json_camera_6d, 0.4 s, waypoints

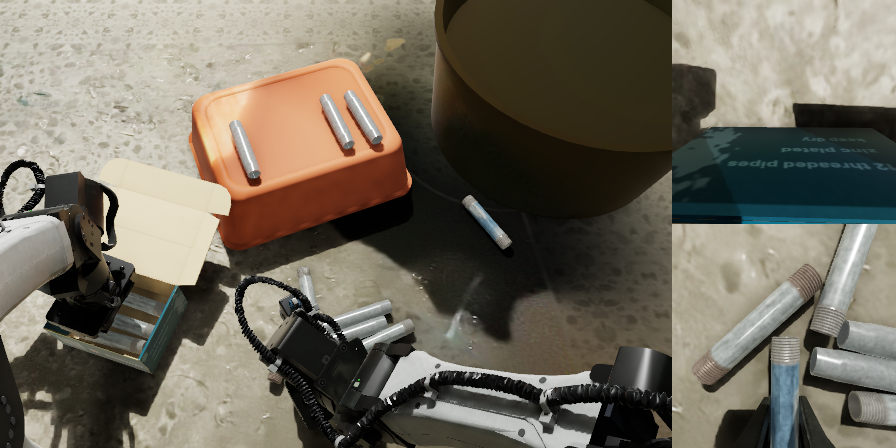R -21 198 700, -23 16 96, 85 -44 28, 20. L -321 124 738, -20 46 86, 29 -81 50, 27. Camera 720, 1 -51 -86
{"right": {"position": [-0.021, 0.198, 0.700], "rotation": [-0.469, -0.883, 0.034, 0.853, -0.442, 0.277], "gripper": 0.020}, "left": {"position": [-0.321, 0.124, 0.738], "rotation": [-0.936, -0.352, -0.025, 0.293, -0.814, 0.502], "gripper": 0.027}}

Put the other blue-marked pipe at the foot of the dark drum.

{"right": {"position": [0.015, 0.160, 0.664], "rotation": [-0.523, -0.852, 0.001, 0.817, -0.501, 0.287], "gripper": 0.000}, "left": {"position": [-0.314, 0.084, 0.681], "rotation": [-0.923, -0.386, 0.001, 0.338, -0.806, 0.486], "gripper": 0.039}}
